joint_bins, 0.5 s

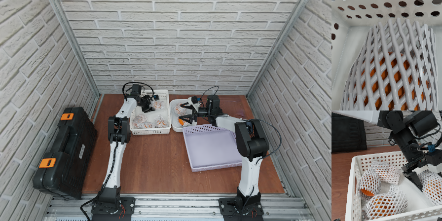R joints 14 120 77 22 -66 -19, 453 -35 169, 15 98 -15, 99 -15 -2, 84. L joints -6 157 142 -43 33 68, 618 153 31, 39 -58 -71, -92 -24 -32, 66. Camera -130 58 897, 63 0 -78, 1 -100 0

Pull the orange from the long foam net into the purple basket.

132 130 131 132 133 132 226 131 98 106 134 145 143 152
